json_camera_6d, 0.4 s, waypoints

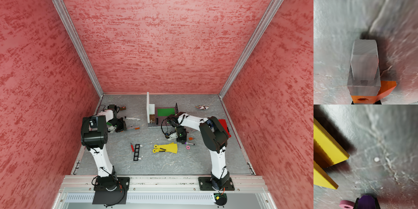R 190 270 920, 26 75 61, 16 -65 74, 17. L -239 189 983, 35 53 77, -23 -75 62, 16. Camera 892, 1 -64 -77
{"right": {"position": [0.190, 0.270, 0.920], "rotation": [-0.953, 0.097, 0.288, 0.157, -0.654, 0.740], "gripper": 0.017}, "left": {"position": [-0.239, 0.189, 0.983], "rotation": [-0.907, 0.395, 0.147, -0.228, -0.754, 0.617], "gripper": 0.016}}

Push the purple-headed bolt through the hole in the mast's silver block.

{"right": {"position": [0.185, 0.250, 0.893], "rotation": [-0.952, 0.046, 0.301, 0.204, -0.637, 0.743], "gripper": 0.000}, "left": {"position": [-0.239, 0.191, 0.977], "rotation": [-0.908, 0.396, 0.140, -0.225, -0.739, 0.635], "gripper": 0.000}}
